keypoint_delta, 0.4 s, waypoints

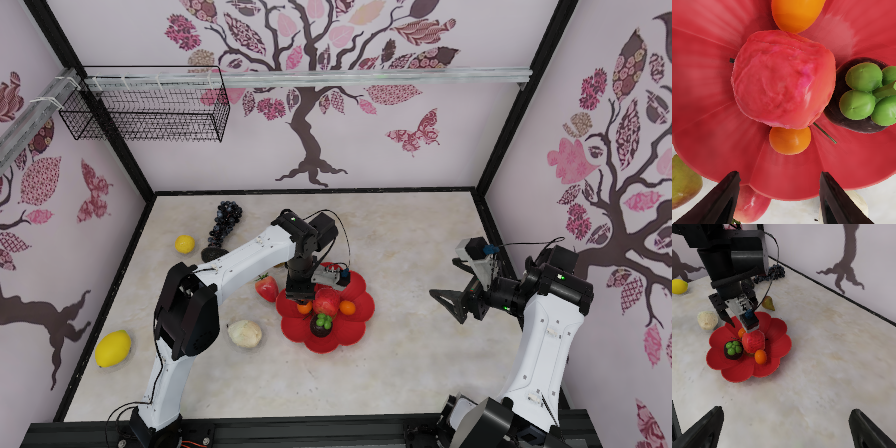R 224 613 367, -69 44 57, 64 2 77, 92. L -79 794 436, 0 100 0, -5 0 -100, 56. Camera 888, 0 77 64, 100 0 0

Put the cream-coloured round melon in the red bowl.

R500500500497500496503500503 L357482422480500470514501529
